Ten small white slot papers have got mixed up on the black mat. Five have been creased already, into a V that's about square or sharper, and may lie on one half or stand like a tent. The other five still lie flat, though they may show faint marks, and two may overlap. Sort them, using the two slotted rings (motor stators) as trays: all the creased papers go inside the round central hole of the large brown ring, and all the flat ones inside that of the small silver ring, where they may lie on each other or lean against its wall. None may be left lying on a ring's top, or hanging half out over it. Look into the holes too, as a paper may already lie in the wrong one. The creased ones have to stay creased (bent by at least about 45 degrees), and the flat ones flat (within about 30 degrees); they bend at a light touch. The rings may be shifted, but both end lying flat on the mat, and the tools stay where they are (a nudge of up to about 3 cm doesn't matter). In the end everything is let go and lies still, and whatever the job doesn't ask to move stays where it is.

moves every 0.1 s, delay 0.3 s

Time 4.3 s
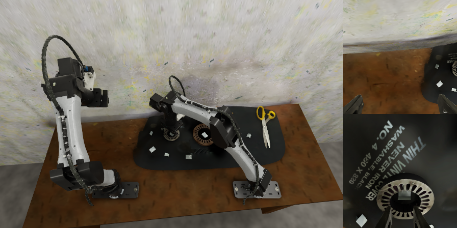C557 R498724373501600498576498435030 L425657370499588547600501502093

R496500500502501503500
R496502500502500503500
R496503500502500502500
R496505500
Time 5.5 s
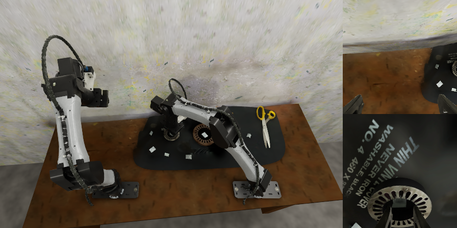C557 R499727371502600498574497433030 L425657370499588547600501502093

R496511499501500501495
R496511500501500501495
R496511500501500502495
R496511500501500502495
R495511500502500502495
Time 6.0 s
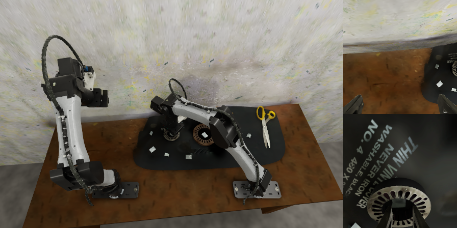C557 R499727371502600497574497433027 L425657370499588547600501502093

R494511501502500502495
R494511502502500502495
R494511502502500502495
R493511503502500503495
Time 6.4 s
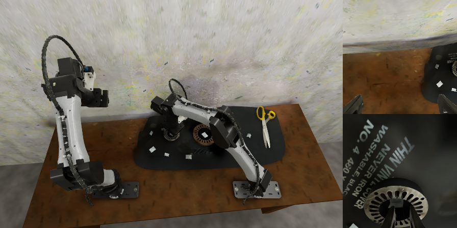C557 R500727371503600497574496432020 L425657370499588547600501502093

R493510503502499503500
R496507500
R497506499
R498506499
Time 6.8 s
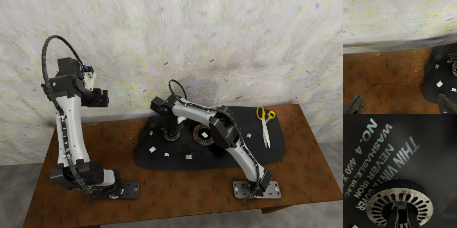C557 R499728371501600498574498432013 L425657370499588547600501502093

R498506499
R498506499
R498506499
R498506499
R498506499
R498506499
R498506499
R498506499
R498506499500499500513
R498506499500499500513
R497505499500499501508
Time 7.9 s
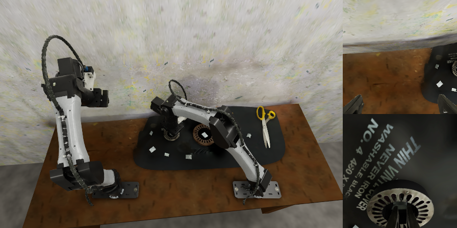C557 R499728371501600499574498432013 L425657370499588547600501502093

R498503499
R500499498
R501496497
R501490498
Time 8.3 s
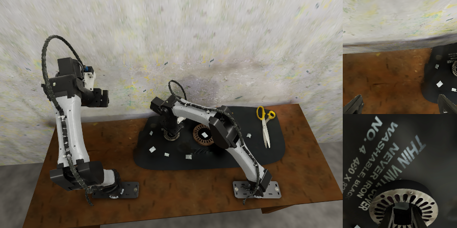C557 R498729372500600500574500432025 L425657370499588547600501502093

R501485497
R501483497
R502481498
R503483498
R503485498
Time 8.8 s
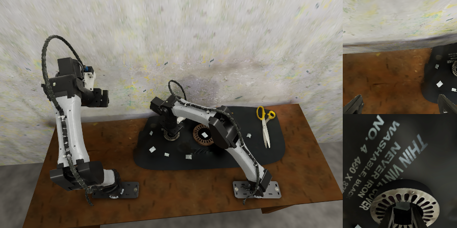C557 R498728372500600500574500433025 L425657370499588547600501502093

R503487498
R503487499
R503488499
R503489499
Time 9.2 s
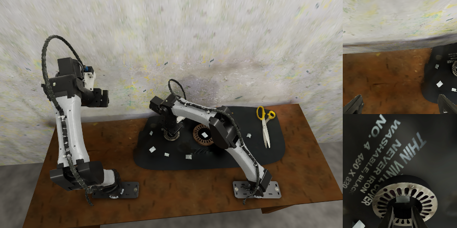C557 R497727372500600500574500433025 L425657370499588547600501502093

R502490499
R502492500
R501494500
R501495501
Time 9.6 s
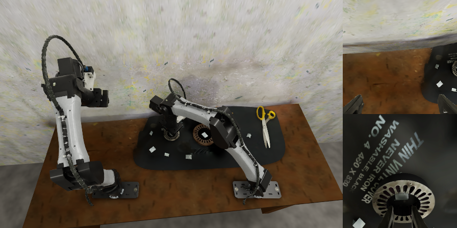C557 R498726371500600499574499433025 L425657370499588547600501502093

R500496501
R499496501
R499496501
R499497501
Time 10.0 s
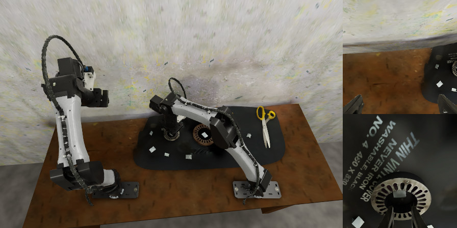C557 R498725371501600498574498433025 L425657370499588547600501502093

R499497501
R499497501
R499497501
R499497501
R499497501
R499497501
R499497501
R499498500
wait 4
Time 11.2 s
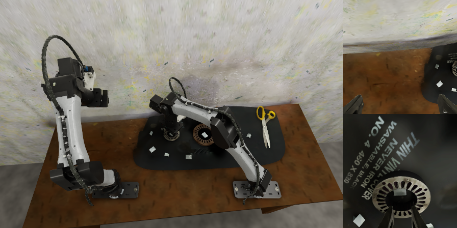C557 R498724371500600499574499433025 L425657370499588547600501502093

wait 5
R501503500
R501505501500498499500
R501507501500497500500
R500509501500497500500
R500510501
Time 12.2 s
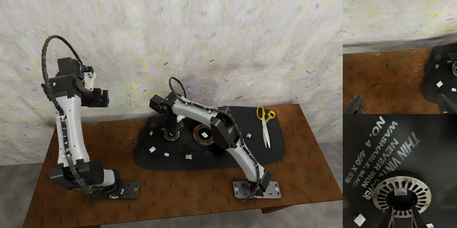C557 R498724371500600499574499433025 L425657370499588547600501502093

R498508502
R498507502
R499507501
R500506500
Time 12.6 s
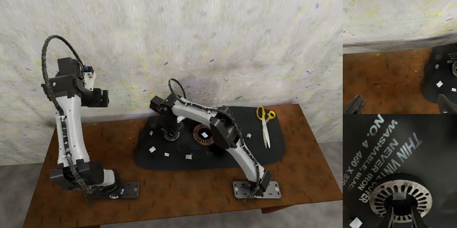C557 R498726371500600499576499435025 L425657370499588547600501502093

R500506500
R500505500
R500504500
R500504500
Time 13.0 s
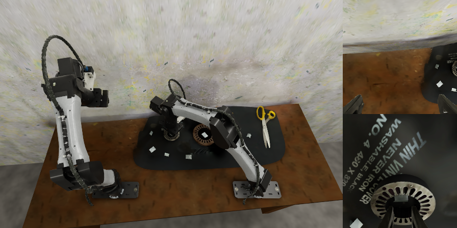C557 R498727371500600499576500435025 L425657370499588547600501502093

R500504500
R500504500
R501504499
R501504500
R501504500
R501504499
R501503499
R501503499
R501503499
R501503500
R501503500
R500503500
R500503500
R500502500
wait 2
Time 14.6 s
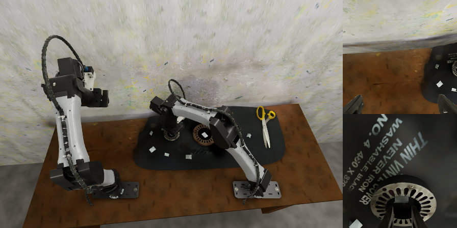C557 R498727371499600499576500435025 L425657370499588547600501502093

hold
hold
R499498501
R499498502
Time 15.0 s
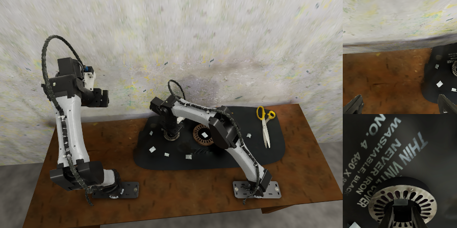C557 R498728371500600499576499435025 L425657370499588547600501502093

R499498502
hold
hold
hold
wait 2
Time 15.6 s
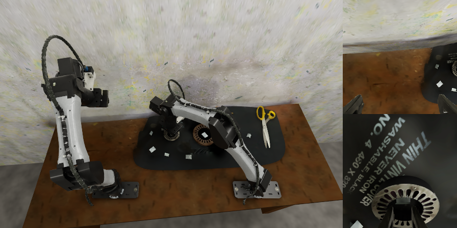C557 R497728372499600499576500435025 L425657370499588547600501502093

R500501501
R500502501
R500503501
R500503501
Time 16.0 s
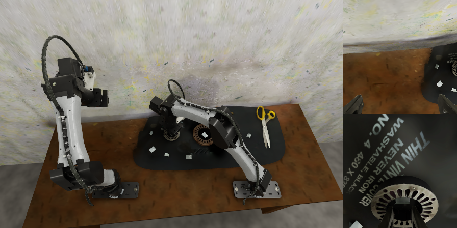C557 R497728371500600499576499435025 L425657370499588547600501502093

R500503501
R500504501
R501504500
R501505500
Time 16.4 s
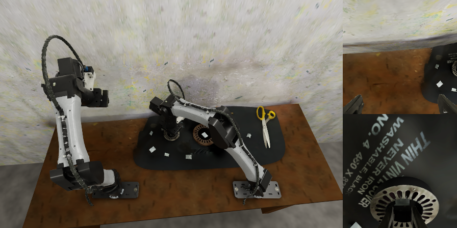C557 R497728371500600499576499435025 L425657370499588547600501502093

R501505500
R501504500
R500503501
R501503500
R500502501
hold
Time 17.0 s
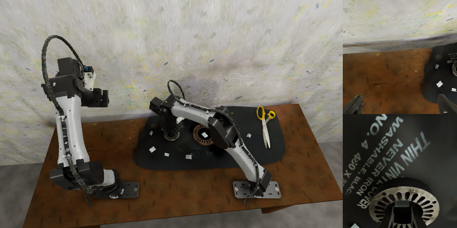C557 R497729371500600499576499435025 L425657370499588547600501502093

R499499501
hold
hold
R499498500
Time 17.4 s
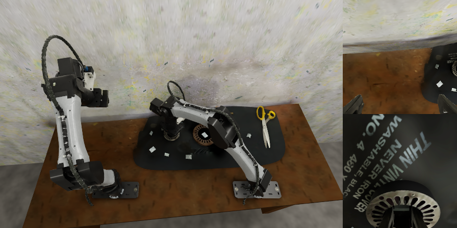C557 R498730371500600498576499435025 L425657370499588547600501502093

R499498500
R499498500
R499498500
R500498500
R500498500500500500495
R499498501500500500495
R500498500500500500495
R500498500500500500495
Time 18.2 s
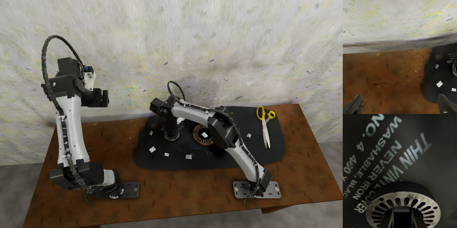C557 R498730371500600499576499435024 L425657370499588547600501502093

R500498500500500500495
R500498500500500500495
R500498500500500500509
R499498500
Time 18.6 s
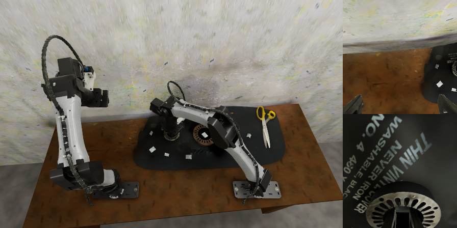C557 R498730371500600499576499435019 L425657370499588547600501502093

R499498500
R500498500
hold
hold
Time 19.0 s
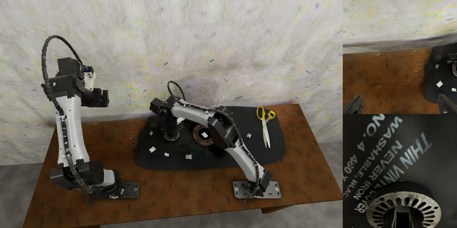C557 R498730371500600499576499435019 L425657370499588547600501502093

hold
hold
hold
hold
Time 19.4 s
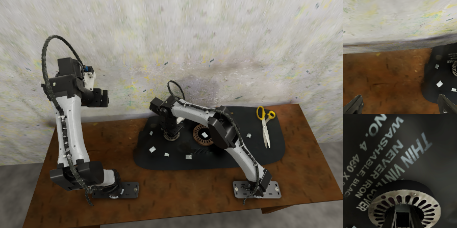C557 R498730371500600499576499435019 L425657370499588547600501502093

R500494500
R500488500
R500477500
R500469500
R501472499
R503479498
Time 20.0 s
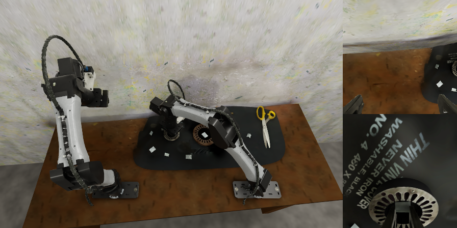C557 R498728372500600499576499435019 L425657370499588547600501502093

R511490497499494498500
R517496498499489498500
R533497501500473499500
R545494506501459501500
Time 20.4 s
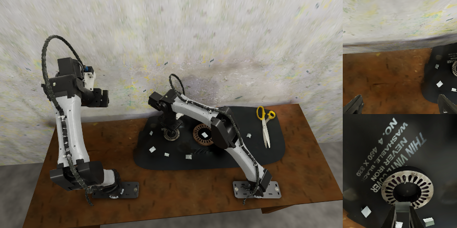C557 R497720372499600499577500436019 L425657370499588547600501502093

R554490512502445504500
R555488517503436507500
R555492516503430507500
R555496514503427506500
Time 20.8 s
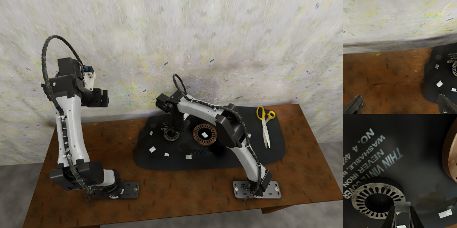C557 R509722370505600495590493456019 L425657370499588547600501502093

R545501512503433505500
R537505512503440505500
R520509510504456504500
R508512508504470504500
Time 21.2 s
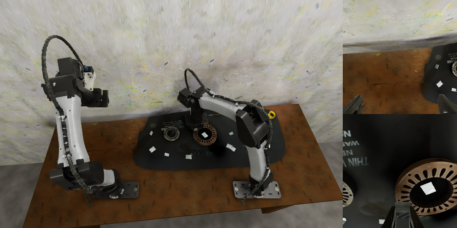C557 R531719372504600495599497514019 L425657370499588547600501502093

R499509506504483503500
R497505506504490503500
R496502505504495503500
R497502503503497502500
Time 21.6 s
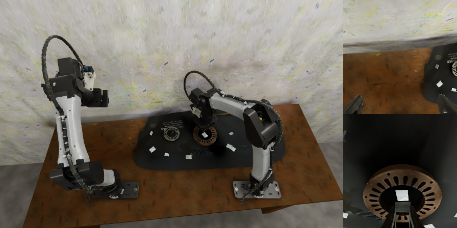C557 R539723374503600495585500552019 L425657370499588547600501502093

R498501502502498502500
R498500502502499502500
R498500502
R498500502
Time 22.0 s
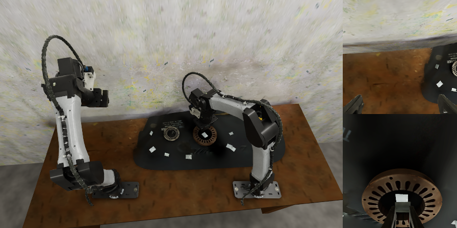C557 R539723374502600497582500557019 L425657370499588547600501502093

R499499502
R499498501
R499498500
hold
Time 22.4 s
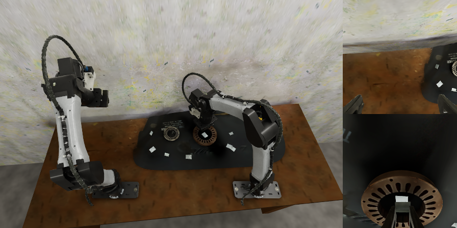C557 R539724375501600498582500557019 L425657370499588547600501502093

hold
hold
hold
R500506500
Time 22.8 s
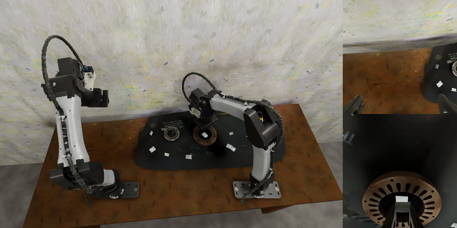C557 R538723375500600499582500557019 L425657370499588547600501502093

R500511501
R500515500
R500518501
R500516501
R500513501
R500511501499500499514
R501510500498500498507
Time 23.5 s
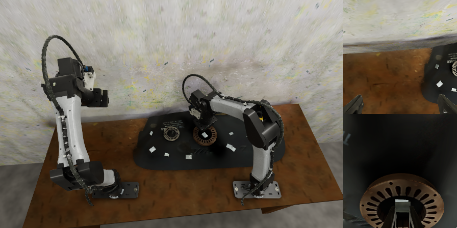C557 R538726375500600500582500557019 L425657370499588547600501502093

R502507499
R502503498498500498500
R501496498
R501490498
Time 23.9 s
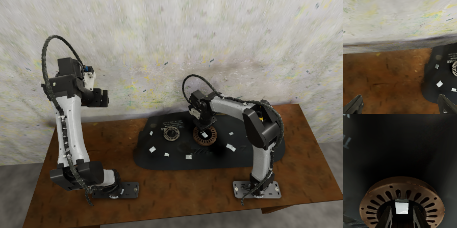C557 R538726376499600501582500557028 L425657370499588547600501502093

R503489496
R505488494
R508491488499500499512
R511492484500500500512
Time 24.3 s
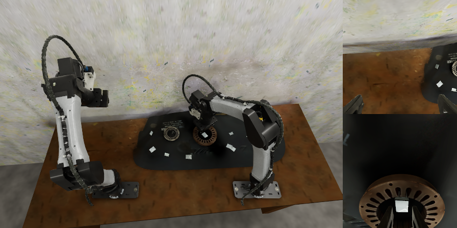C557 R538726375500600500582500557027 L425657370499588547600501502093

R511494485499500499507
R507496490
R502497496
R501498497
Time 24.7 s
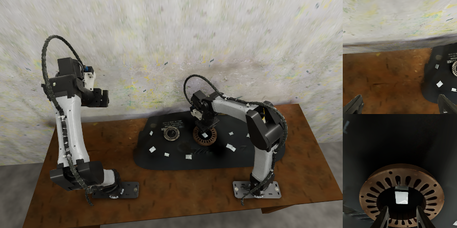C557 R541724372500600499582500557038 L425657370499588547600501502093

R501497498
R500497498
R500497498
R500497498
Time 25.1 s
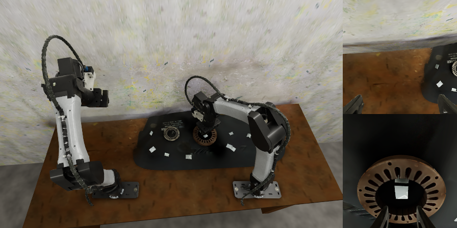C557 R542724371501600498582500557038 L425657370499588547600501502093

R501498499
R501499499
hold
hold
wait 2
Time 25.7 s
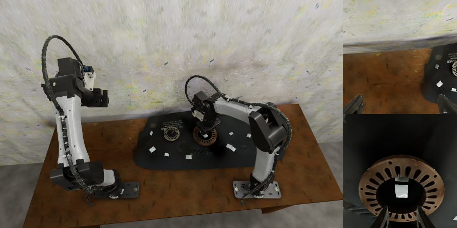C557 R542723370500600499582500557038 L425657370499588547600501502093

hold
R500502500
R500505500
R500509500
R500513500
R499516502
R498518503
R497519504
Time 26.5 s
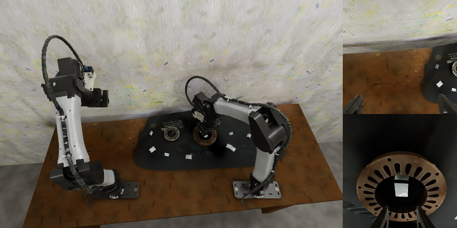C557 R543724369501600498582500557038 L425657370499588547600501502093

R496520504
R497519504
R497518504
R498515503
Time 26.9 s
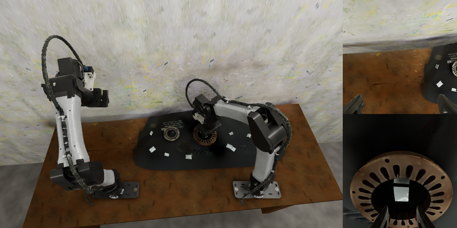C557 R543727369501600498582500557038 L425657370499588547600501502093

R498513503
R499512502500501500495
R499512501500501500495
R500512501499501499495
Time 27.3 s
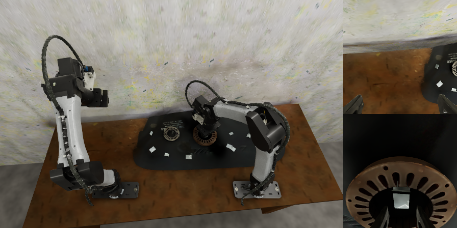C557 R542729370500600499582500557038 L425657370499588547600501502093

R499510502499501499495
R499508502499500500495
R498505502500500500495
R498505501500500500495
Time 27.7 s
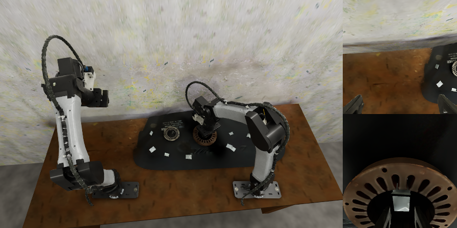C557 R542730370500600499582500557032 L425657370499588547600501502093

R498505501500500500495
R499505500499500500495
R500505500499500500495
R500504499499500500495
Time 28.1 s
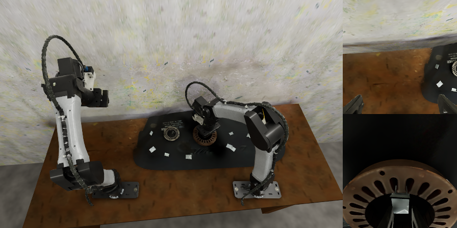C557 R543731370501600500582500557025 L425657370499588547600501502093

R500504499499500500495
R500505498499500500495
R500504499499500499495
R501504499499500499495
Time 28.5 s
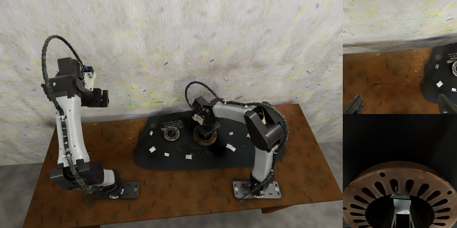C557 R542731370500600500582500557020 L425657370499588547600501502093

R501496499499500499509
R501488499
R500473499
R500458500
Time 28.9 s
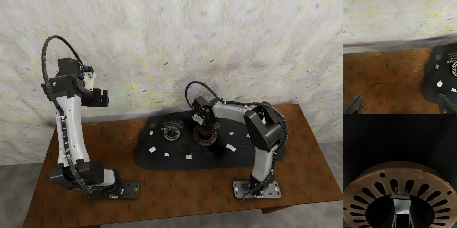C557 R542731370501600500582500557019 L425657370499588547600501502093

R500457499
R502461497
R496470493500503501500
R487475494500506501500
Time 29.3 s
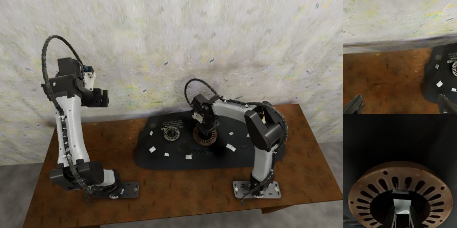C557 R541727371501600499582500557019 L425657370499588547600501502093

R459478496502514502500
R436482496502521501500
R418489495500529500500
R414493493498535499500
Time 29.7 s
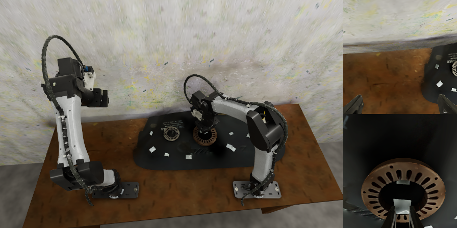C557 R539722371501600499584500554019 L425657370499588547600501502093

R429495493498535499500
R444497492498533498500
R473500491497524497500
R491504493497517497500
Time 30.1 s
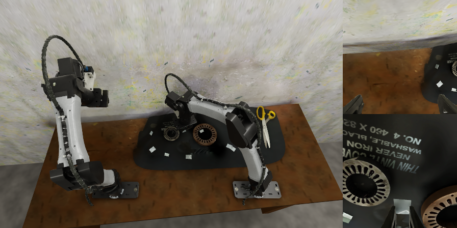C557 R509722373499600501594501535019 L425657370499588547600501502093

R505502494497510497500
R507498497499506498500
R506495497499503499500
R506495497
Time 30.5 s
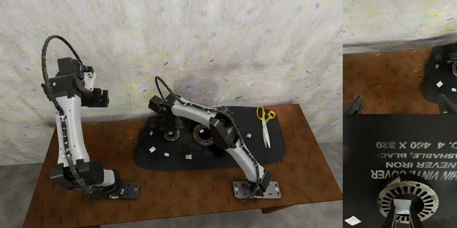C557 R496726371499600500599501515019 L425657370499588547600501502093

R504493499
R504492499
R504492499
R503492499
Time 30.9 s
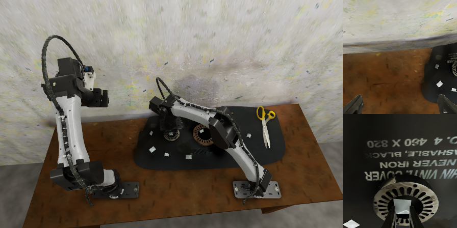C557 R497727371500600499599500511019 L425657370499588547600501502093

R503492499
R502491500
R502492500
R501492500
R500492501
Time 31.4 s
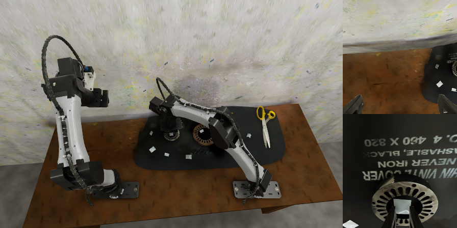C557 R498727370501600498599499511019 L425657370499588547600501502093

R499493501
R499494501
R499497501
hold
